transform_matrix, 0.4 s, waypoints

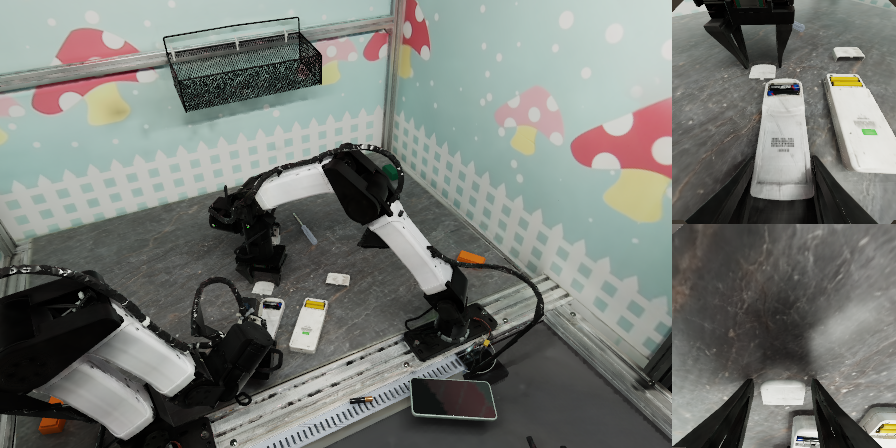R 309 9 13, 0 0 -100, -57 -82 0, 58. L 141 77 13, 69 -46 -56, -57 -82 -1, 52. Camera -416 156 759, 71 -33 -63, -43 -90 -1
right matrix: 0.824 -0.566 0.000 0.309 -0.566 -0.824 -0.002 0.009 0.001 0.001 -1.000 0.013; gripper: 0.058
left matrix: 0.453 -0.568 0.687 0.141 -0.328 -0.823 -0.465 0.077 0.829 -0.014 -0.559 0.013; gripper: 0.052

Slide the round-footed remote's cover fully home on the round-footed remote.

right matrix: 0.828 -0.560 -0.010 0.306 -0.560 -0.828 -0.005 0.009 -0.006 0.010 -1.000 0.008; gripper: 0.049
left matrix: 0.454 -0.567 0.687 0.141 -0.326 -0.823 -0.465 0.077 0.829 -0.013 -0.559 0.014; gripper: 0.012
